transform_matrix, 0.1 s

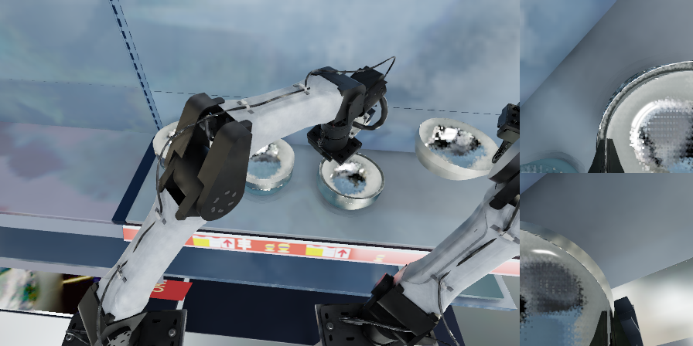R 239 -477 213, 8 1 -100, -57 -82 -5, 4. L 351 -200 108, 32 -21 -92, -77 -62 -12, 3. Camera -79 -1 575, 63 -4 -78, -4 -100 2
right matrix: 0.819 -0.569 0.076 0.239 -0.571 -0.821 0.006 -0.477 0.059 -0.048 -0.997 0.213; gripper: 0.004
left matrix: 0.548 -0.774 0.317 0.351 -0.754 -0.621 -0.213 -0.200 0.362 -0.123 -0.924 0.108; gripper: 0.003

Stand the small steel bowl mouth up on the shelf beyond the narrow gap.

right matrix: 0.819 -0.569 0.077 0.239 -0.571 -0.821 0.006 -0.477 0.059 -0.049 -0.997 0.213; gripper: 0.000
left matrix: 0.528 -0.776 0.345 0.359 -0.738 -0.620 -0.265 -0.209 0.420 -0.115 -0.900 0.139; gripper: 0.000
